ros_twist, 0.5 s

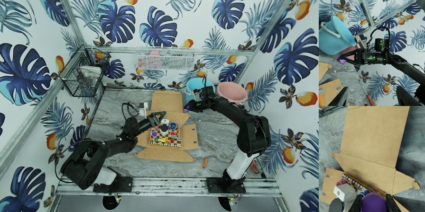R 441 -129 157, 41 54 -73, 18 -83 -52, 34. L 304 52 261, 56 -82 12, -47 -20 86, 66. Camera -135 84 854, 64 -2 -76, 0 -100 3

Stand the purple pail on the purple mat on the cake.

right_twist: {linear: {x: -0.047, y: 0.081, z: 0.062}, angular: {x: 0.25, y: 0.55, z: -0.41}}
right_gripper: {position: 0.029}
left_twist: {linear: {x: 0.001, y: -0.002, z: -0.001}, angular: {x: 0.01, y: 0.00, z: 0.00}}
left_gripper: {position: 0.067}
